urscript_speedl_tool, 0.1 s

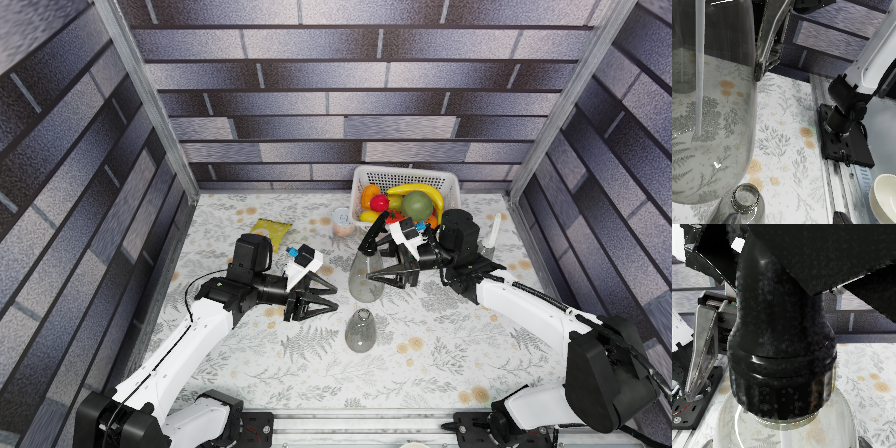R 75 591 381, -99 7 -10, -9 6 99, 61. L -10 626 318, 97 24 -4, 3 -28 -96, 46. Camera 884, 0 77 63, 100 0 0

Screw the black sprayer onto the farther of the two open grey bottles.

speedl(in_tool([-0.074, 0.106, 0.015, -0.41, 0.00, 0.02]), a=5) # right
rq_move(201) # right
speedl(in_tool([-0.029, -0.028, -0.004, 0.28, -0.25, -0.25]), a=5) # left
rq_move(132) # left
